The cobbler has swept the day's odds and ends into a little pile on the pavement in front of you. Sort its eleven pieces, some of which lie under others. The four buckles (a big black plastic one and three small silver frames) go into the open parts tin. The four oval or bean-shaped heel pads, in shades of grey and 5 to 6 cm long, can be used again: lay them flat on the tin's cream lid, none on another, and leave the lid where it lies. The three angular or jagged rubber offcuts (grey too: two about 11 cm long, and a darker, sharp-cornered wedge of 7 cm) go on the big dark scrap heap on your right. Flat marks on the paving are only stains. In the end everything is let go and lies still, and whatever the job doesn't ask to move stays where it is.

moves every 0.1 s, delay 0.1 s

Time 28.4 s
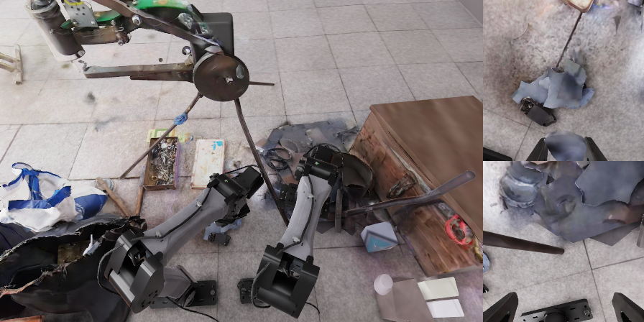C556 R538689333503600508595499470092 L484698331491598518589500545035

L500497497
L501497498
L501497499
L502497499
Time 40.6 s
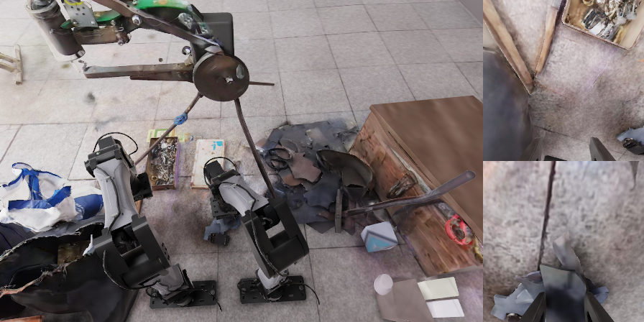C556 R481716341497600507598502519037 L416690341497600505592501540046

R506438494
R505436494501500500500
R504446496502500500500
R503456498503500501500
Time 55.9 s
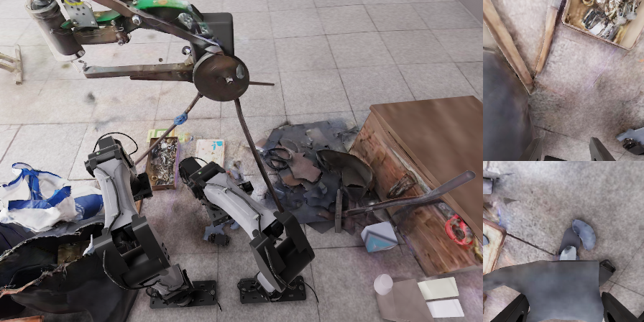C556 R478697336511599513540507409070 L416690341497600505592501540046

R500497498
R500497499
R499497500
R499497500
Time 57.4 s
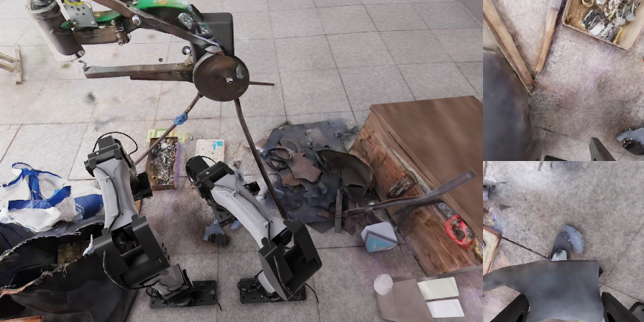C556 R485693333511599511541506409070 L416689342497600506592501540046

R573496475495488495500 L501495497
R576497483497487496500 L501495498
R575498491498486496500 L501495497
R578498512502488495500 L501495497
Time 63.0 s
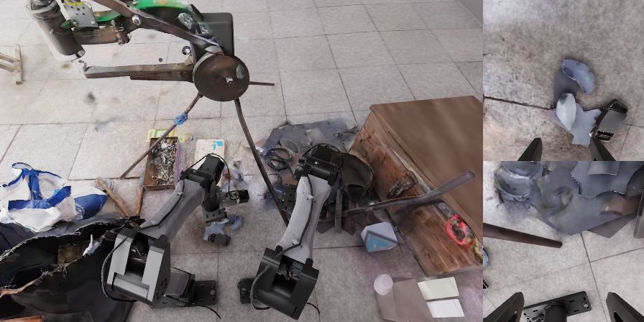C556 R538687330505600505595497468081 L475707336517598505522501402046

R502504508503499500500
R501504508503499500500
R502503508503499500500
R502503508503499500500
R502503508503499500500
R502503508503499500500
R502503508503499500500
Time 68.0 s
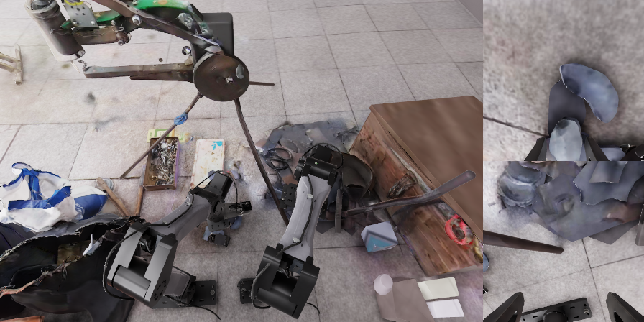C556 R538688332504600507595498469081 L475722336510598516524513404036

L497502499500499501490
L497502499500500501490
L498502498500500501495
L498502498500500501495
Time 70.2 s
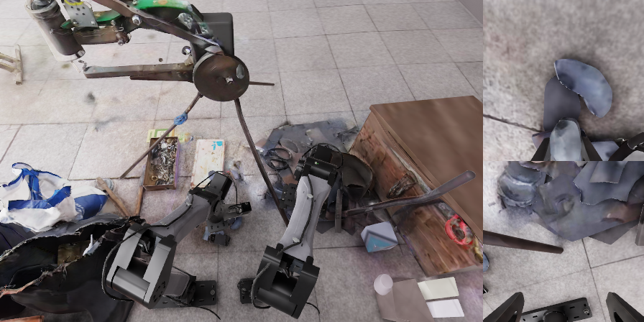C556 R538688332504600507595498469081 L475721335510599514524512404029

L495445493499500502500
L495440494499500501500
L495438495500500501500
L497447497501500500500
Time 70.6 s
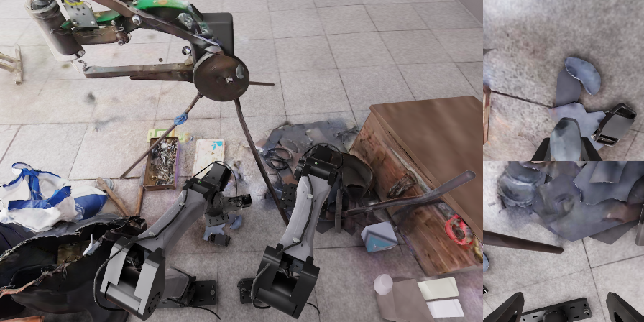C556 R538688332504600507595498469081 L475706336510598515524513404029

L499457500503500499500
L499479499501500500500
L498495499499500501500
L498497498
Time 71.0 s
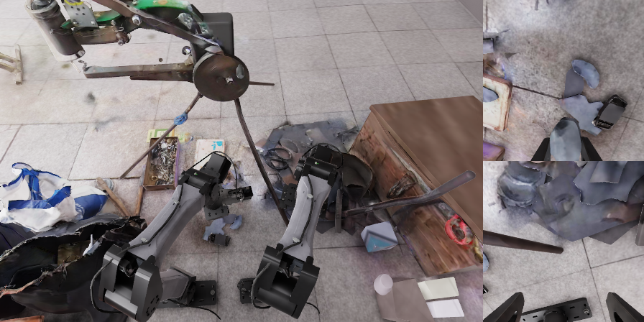C556 R538688332504600507595498469081 L476698337511598517524514404029

L498497498
L498496498
L498496498
L498496498
L498496498
L498496498
L498496499
L499496499
L499496500
L500496501
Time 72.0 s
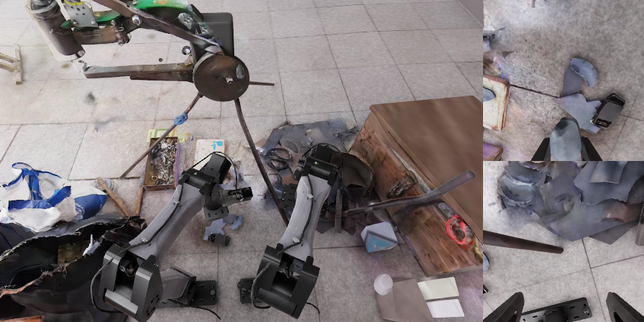C556 R538688332504600507595498469081 L476698336510598516524513404029

L500496501
L500496501
R498497495499500501500 L505489514503493495500
R496495490 L510482526505486489500
R496495491 L509482546507474484500
R496495492 L508487561507465481500
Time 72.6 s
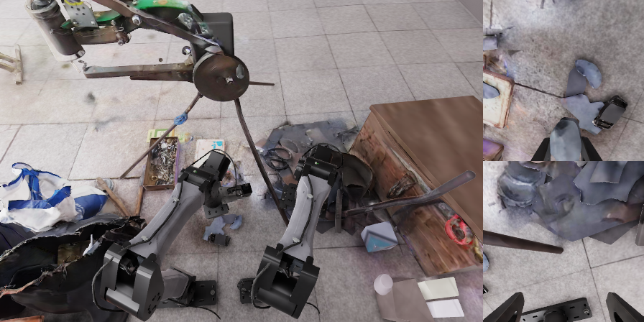C556 R538688332504600507595498469081 L475696339511598518532513406029

R496495492 L505491578510456478500
R496495492 L503491589513451477500
R496495492 L497489595519447478500
R496496492 L493485599523445481500
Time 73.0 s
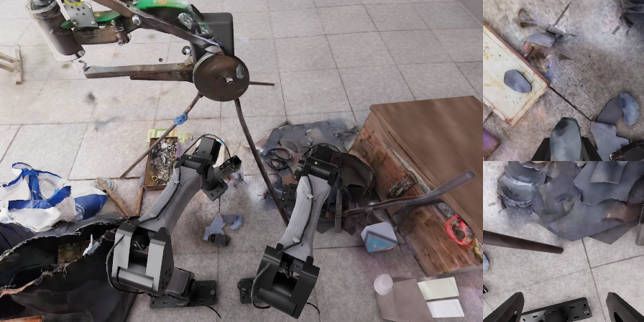C556 R538688332504600507595498469081 L473698357514595527570510429029

R497496493 L490484598525445484500
R498498495 L488483599527445485500
R499499496 L489487597526452488500
R499499497 L489491595524459490500
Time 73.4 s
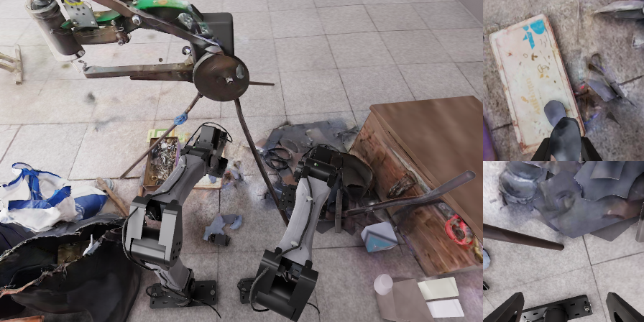C556 R538687331504600507595498469081 L471701380505589546596509473029

R499499497 L491496591520473494500
R499499497 L491500585516484496500
R499499497 L495505573513494497500
R499499497 L499509563511500497500
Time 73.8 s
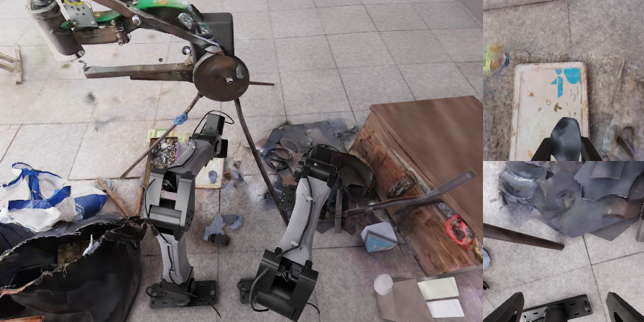C556 R538687331504600507595498469081 L468707404495584554600507498029

R500499498 L501516541508501497500
L501520525506502498500
L502513516505502498500
L502507514506501498500
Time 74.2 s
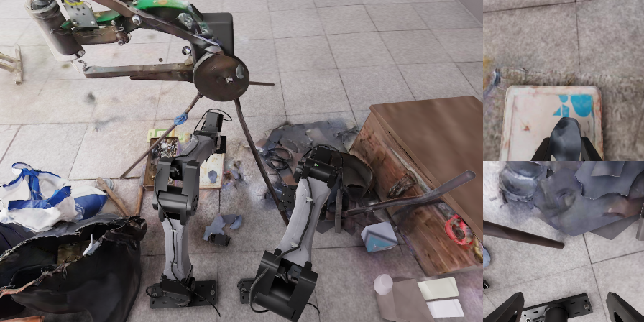C556 R537687330504600507595498469081 L467716412495584554600507499029

L501504512505501499500
L500503511505501499500
L500503510504501499514
L500502510504501499511
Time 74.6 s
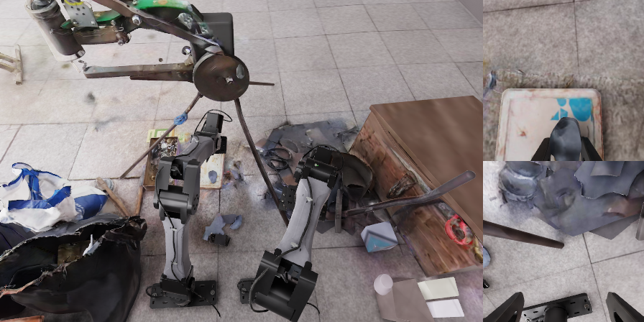C556 R537687330504600507595498469081 L467717413495584555600507499031

L500502510504501499506
L500502510504501499500
L500502510504501499500
L500501510505500499500
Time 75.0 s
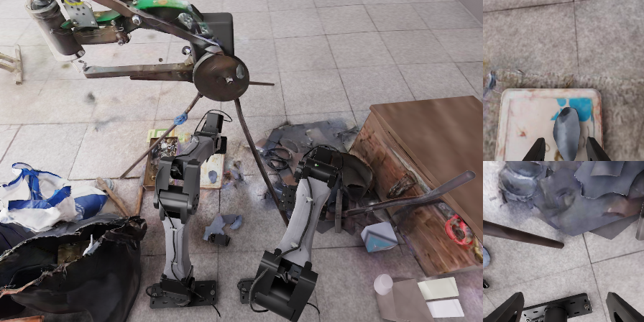C556 R537687330504600507595498469081 L467717413495584555600507499040

L499493503503500499500
L497486495500500499500
L496473483500497500500
L496460472501495501500
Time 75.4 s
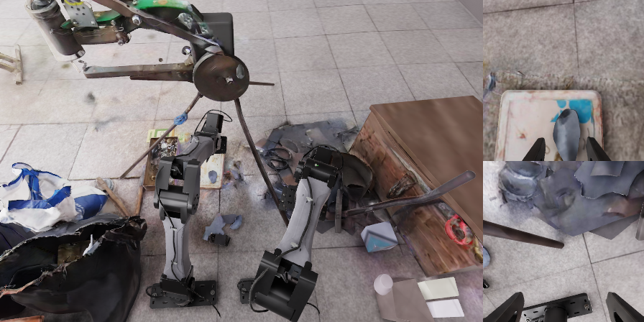C556 R537687330504600507595498469081 L467717413495584554600507498040

L498451449501495500500
R500500500500501500500 L499448433501496500500
R494501500500505500500 L493459418495498497500
R487501501500508500500 L485471413489499495500
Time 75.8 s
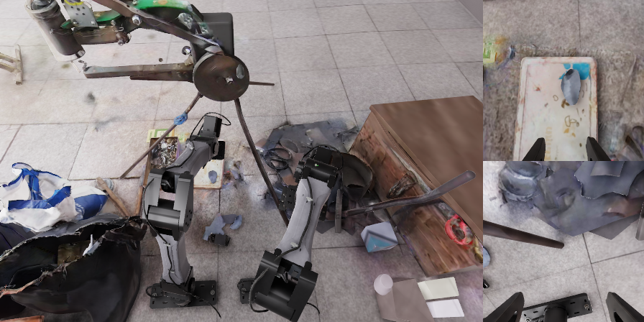C556 R537687330504600507595498469081 L466706397494585552600506500040

R470503506504512500495 L472483411484499495500
R455505511507514500495 L464490409481499497500
R439506512508516501493 L459491409479498497500
R432506514509519502495 L459490410479498497500
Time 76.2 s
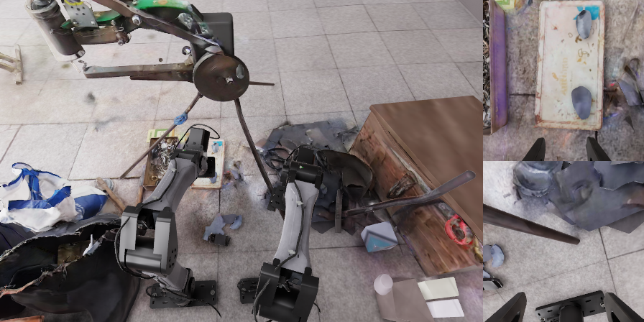C556 R526688330503600507594500465075 L458699371496591541600503502040

R426510515508519502493 L453483422480493497500
R424513516506519501495 L447478432481490497500
R421508521509518502492 L439482448480485496500
R418503526511517503494 L437483461480482496500
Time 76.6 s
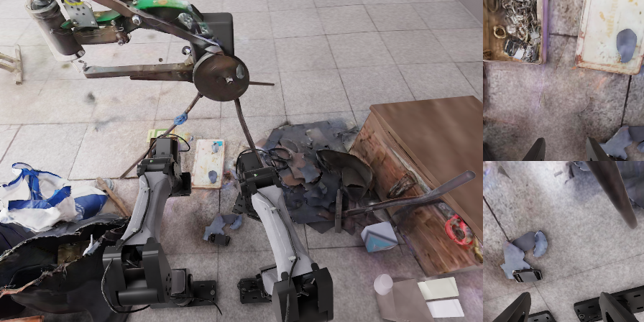C556 R500691329500600509592504462066 L440694349495597523599502515040

R426512524511514503495 L445485473483484495500
R433521522511511503500 L454490479485486495500
R456530517508508501500 L471492484490491495500
R472534513507505499500 L481491489494494496500
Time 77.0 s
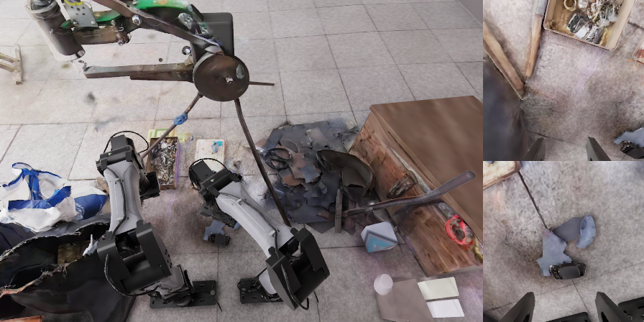C556 R477697330498599511591506459060 L419690343495600508593502537040

R488528510505504498500 L494492493497498497500
R494521507504502497500 L500494496
R495512508505502498500 L503499498
R496509508505501498500 L502503499500501499500
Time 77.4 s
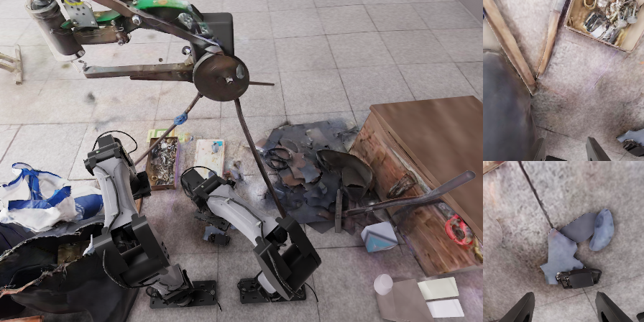C556 R474704330499599510590505457060 L415689342495600505591502540040

R497507508505501498500 L502503499
R497506508504501497500 L502502499
R498506507504501497500 L503502499
R498506507504501497500 L503502498
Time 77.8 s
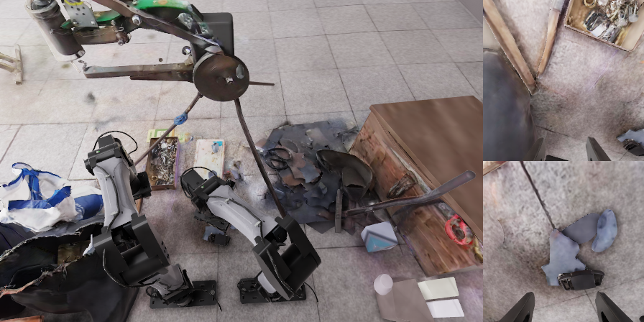C556 R473704330499599511590505457060 L415689342496600505592502540040

R498505507505501498500 L503502498
R498505507505501498500 L503502498
R498505507504501498500 L503501499
R498504507504501497500 L502501499
R498504507504501498500 L502501499
R497504508505501498500 L502501499
R497504508505501498500 L502501499
R497504508505501498500 L502500499
R498504507505501498500 L502500500
R498504507505501498500
R498504507504501498500
R498504507504501497500
R498504507504501497500
R492511515509502498500
R486518523513503499500
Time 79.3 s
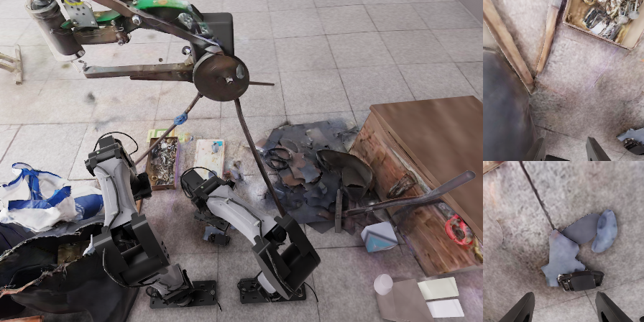C556 R473705330499599511590505457060 L416690341497600504592501540040

R487529521512503499500
R490535518510502499500
R494534514508502499500
R494531512507502499500
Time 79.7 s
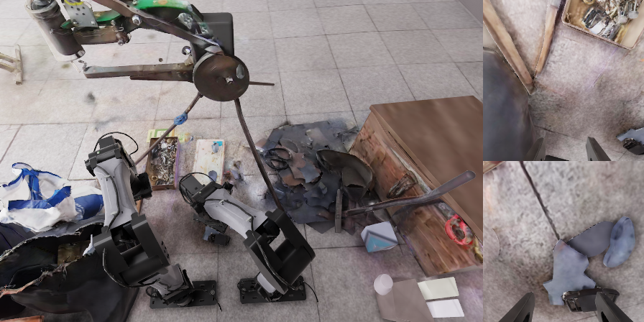C556 R472713332500599515590506457060 L416690341497600504592501540040

R495526511507502499500
R496524509506502499500
R498519507505502498500
R499515505504501498500
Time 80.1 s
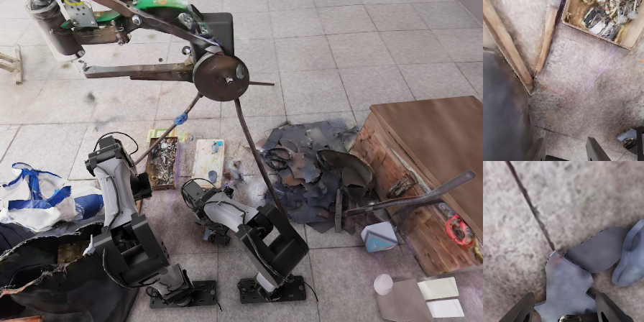C556 R472720332501599515590506456060 L416690341497600504592501540040

R501509501502500499500
R503505497499499499500
R502503498
R499502499
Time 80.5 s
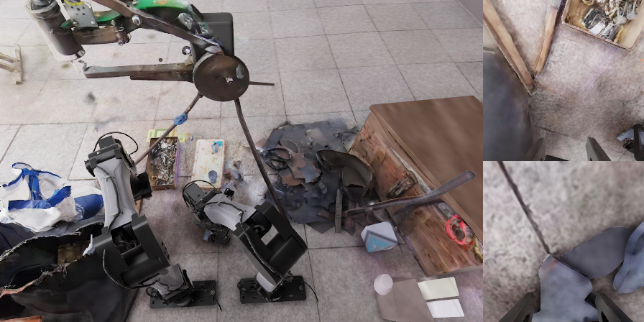C556 R472722332501599515590505457060 L416690341497600505592501540040

R499502499
R499502499
R499502499
R499502499
R499502499
R499502499
R500502500
R500502500
R500502500
R500502500
R500502500
R500502500500500500495
R500502500500500500495
R500502500501501500490
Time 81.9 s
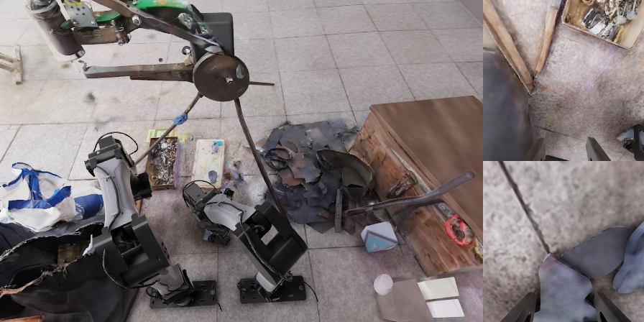C556 R472722332501599514590505457057 L416690341497600505592501540040

R500502501501501500490
R500502501501501500490
R500502500500500500490
R500502500500500500490
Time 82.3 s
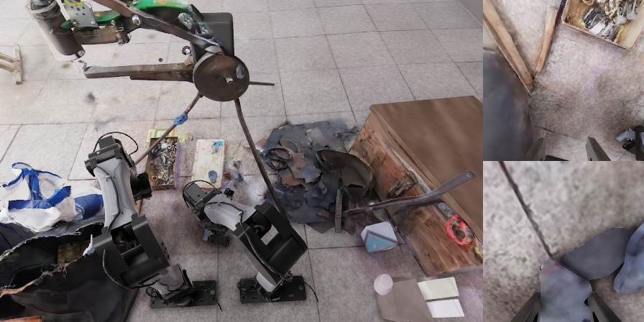C556 R472722332501599515590505457046 L416690341497600505592501540040

R500502500500501500495
R500502500500501500495
R494499508502500502495
R487497517504500504505
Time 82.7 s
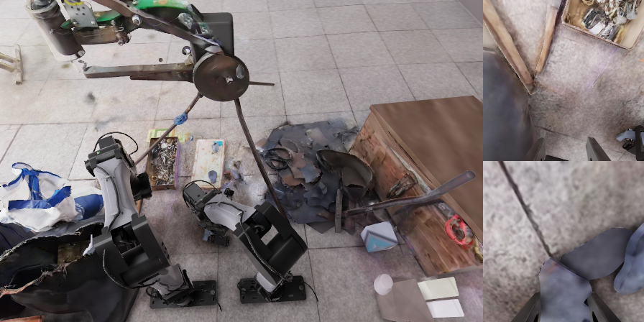C556 R472722332501599515590505457045 L416690341497600505592501540040

R490496515501500501500
R494495512498499498500
R495480514
R495464516
R499450512
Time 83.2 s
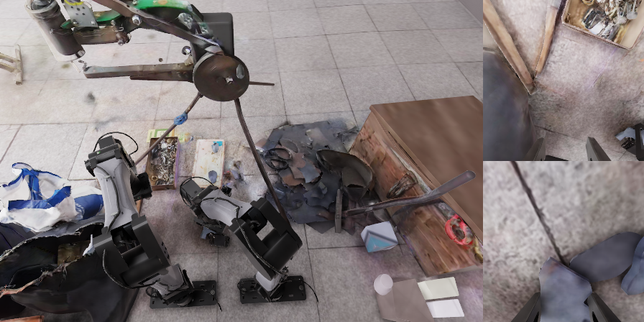C556 R470720334502599513591504458045 L416690341497600505592501540040

R503443506
R505440504500501499500
R504439504501501500500
R503450506502502501500
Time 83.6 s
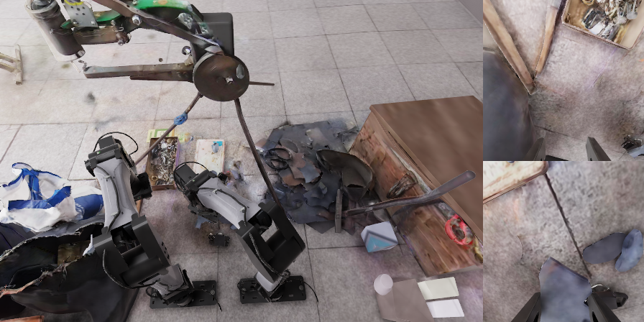C556 R468705339500599515591506458045 L416690341497600505592501540040

R501461506503501501500
R506481500500501499500
R509493496498501498500
R509497496
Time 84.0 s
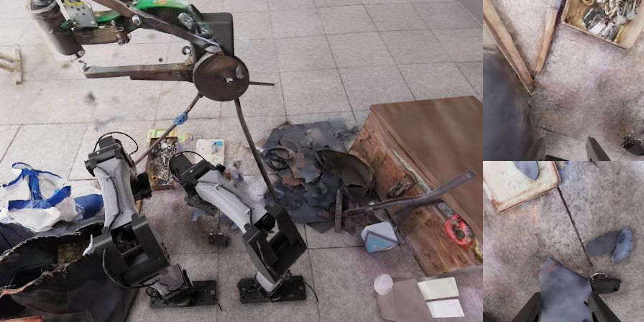C556 R467697340500599516591507458045 L416690341497600505592501540040

R507496498
R506496499
R506496499
R506496499
R506496499
R506496500
R506496499
R505496500
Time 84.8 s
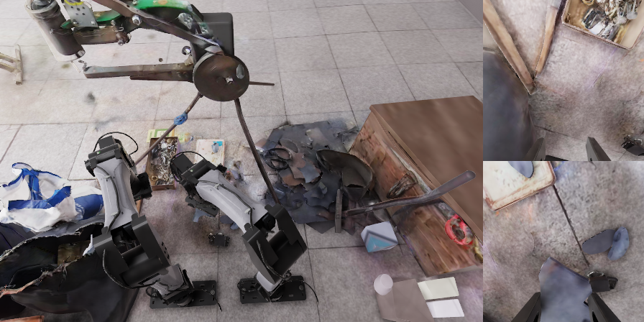C556 R468697339500599514591506458045 L416690341497600505592501540040

R504496500
R504496500
R503496500
R504496500
R503496500
R503496500
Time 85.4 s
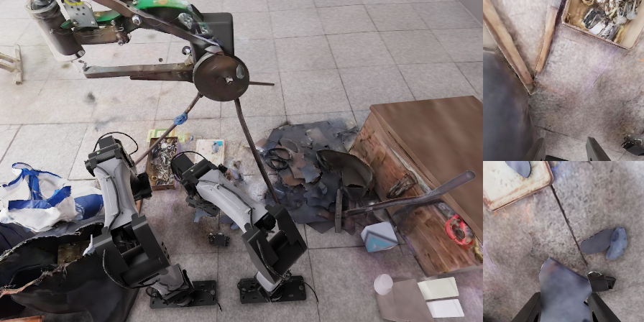C556 R468697339501599514591505458045 L416690341497600505592501540040

R502496500
R502496500
R502496500
R502496501
R510493498501501499500 L501496499
R518490495501502498500 L501492497499500499500
R537490488500505498500 L501492498
R552492481499507497500 L501492499
R564494473496509498500 L501493499
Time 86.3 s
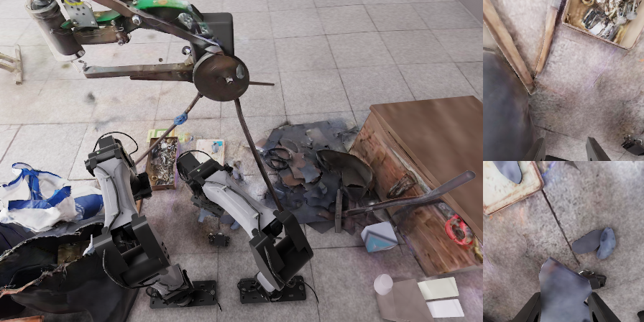C556 R475695338501599514589505454045 L416690342497600505592501540040

R566494469494509499500 L501493498
R568495471494509500500 L501493498
R569496474494508500500 L501493498
R571497484495510499500 L501493498
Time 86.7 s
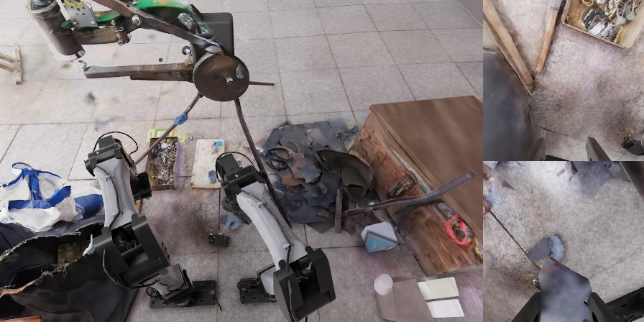C556 R498692331503599511580504441045 L416689342497600505592501540040

R571498491496510499500 L501493499
R575498510499513498500 L501495499
R579496526503514498500 L501498498
R577498540503515498500 L501500498
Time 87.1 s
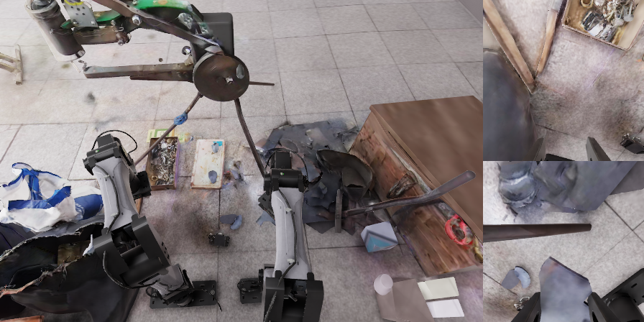C556 R524691329506600507564501423045 L416688342496600505592501540040

R576499551504515497500
R569504560504514495500
R564507565503515494500
R554510567500513495500
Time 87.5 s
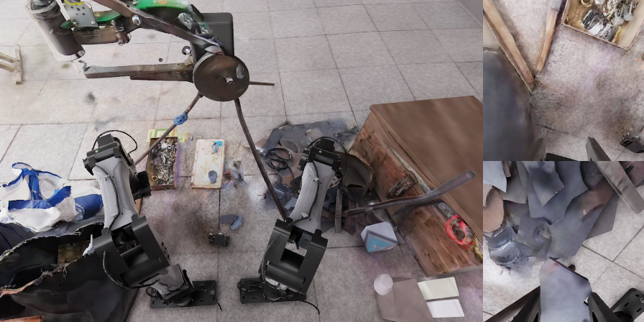C556 R546693341507600501548498412045 L416688341497600505592501539040

R549511565498512496500
R545517563499511495500
R542522559501510495500
R531533543501508495500
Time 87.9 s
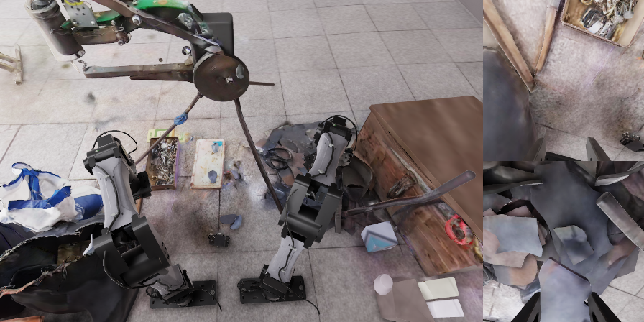C556 R559698363508600500541497409045 L416688341497600505592501539040

R523542533502506495500
R514539521502504495500
R509536517502503496500
R506529511500502496500 L505501501502502502500
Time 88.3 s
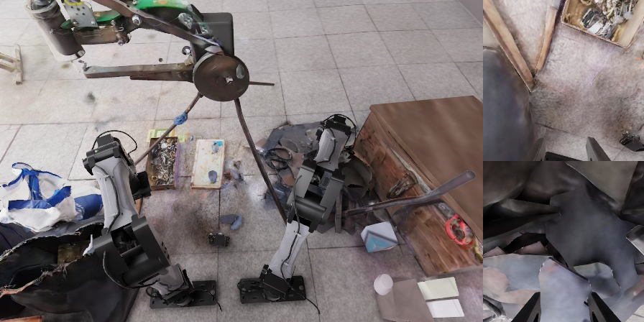C556 R563707371508600500538496408045 L416688341497600505592501540040

R505523509500502497500 L511502501504504503500
R505518507499503497500 L528504499505510503500
R505515506499503497500 L544507496505515504500
R505514505499503497514 L559509495505520504500
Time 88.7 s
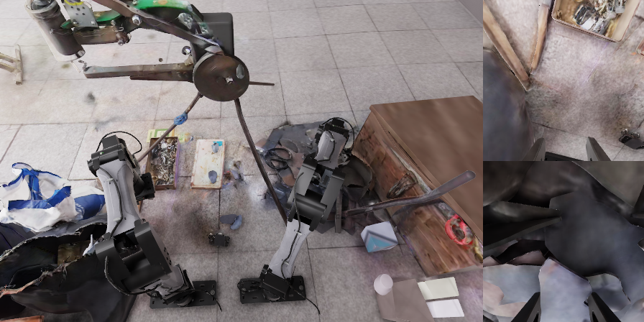C556 R564711372508600500538496407045 L421688340497600506594501534040

R505513505499502497511 L566510495505521504500
R503497500498502498506 L568511495506521504500
R501481494497501498500 L568511496507521504500
R501461493499495497500 L568511496507521504500
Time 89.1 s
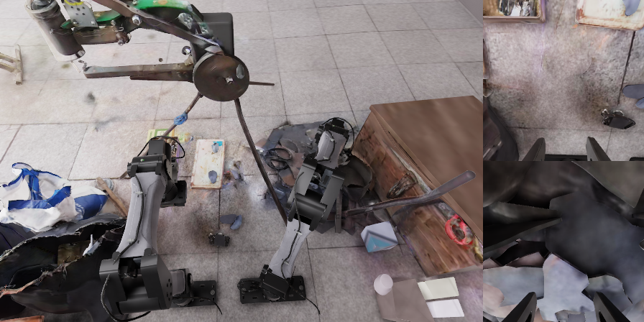C556 R564711372508600499537496407057 L446689337499600510600501504040

R502443494501488495500 L568511497508521504500
R495440489508472489500 L572509503509520502500
R486445482514458485500 L575508507510520501500
R473461470516449487500 L566522506508516501500
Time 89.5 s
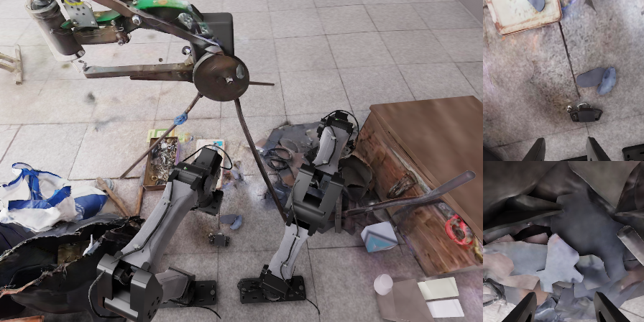C556 R562698368511599504550498414057 L471691334501599514596503472040

R469473474519446489500 L557534504506513502500
R466482476520444492500 L536537505506505501500
R464485474519444494500 L520540504504501502500
R463485467518446497500 L508532505503498502500
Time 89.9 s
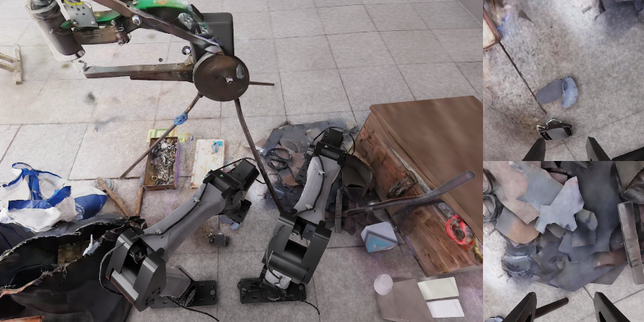C556 R549690351510597521586503449057 L488700332503599514589504455040

R461486462516449500500 L504525505503498502500
R466489466513457501500 L502517505504498502500
R470492469509464502500 L500513503503498502500
R479496480506476503500 L500510503503498502500
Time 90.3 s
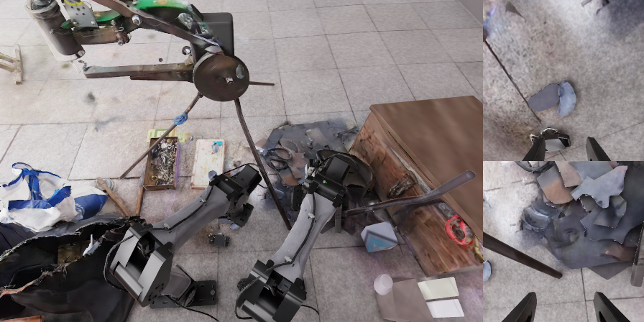C556 R541686336498593537599506490057 L489705332502599514589504455040

R488498489505486502500 L499510503503498502500
R495500501504492502500 L499510503503498502500
R501501509504495501500 L499510503503498502500
R502501511504497501500 L499510503503498503500
